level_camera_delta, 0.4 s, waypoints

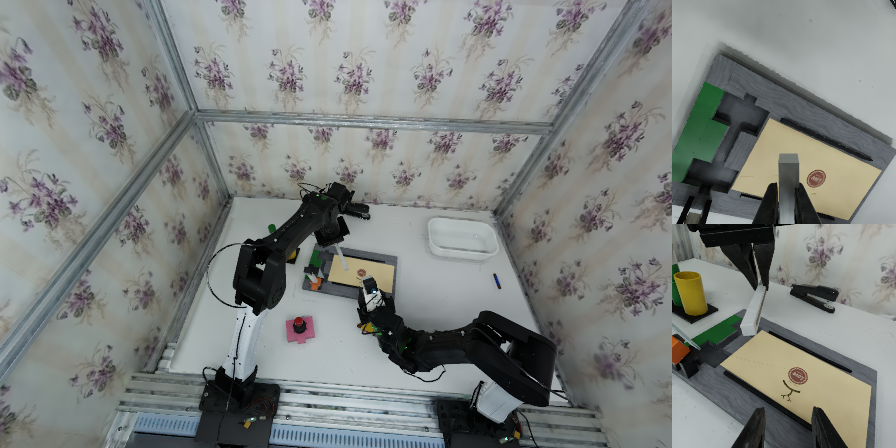R 100 774 409, -24 25 94, 94 -16 29, 29. L 8 763 577, 17 95 25, 92 -24 30, 12. Camera 889, 1 76 65, 100 -1 0

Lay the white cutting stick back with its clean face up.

R519518525465502495501 L461516529495509505496
